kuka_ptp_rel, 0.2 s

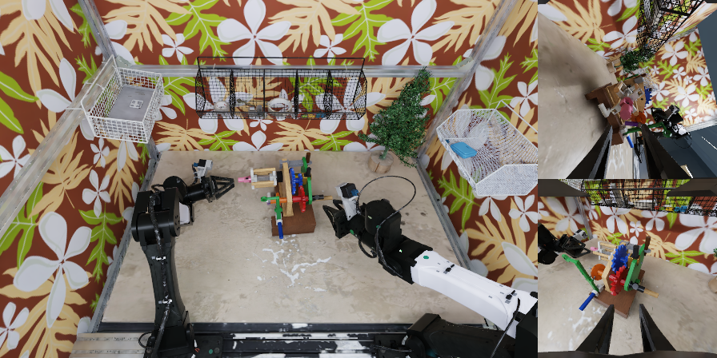R joints 33 67 36 12 3 1, 327 -98 213, 81 48 -34, 51 -86 0, 33. L joints 9 135 68 81 81 -84, 475 210 136, 30 -95 4, -35 -8 93, 35. Camera -125 85 874, 64 -1 -77, -1 -100 0

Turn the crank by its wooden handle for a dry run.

R: PTP_REL {A1 -0.03, A2 0.10, A3 0.12, A4 0.02, A5 -0.07, A6 -0.10}
R: GRIP(33.7)
L: GRIP(34.8)
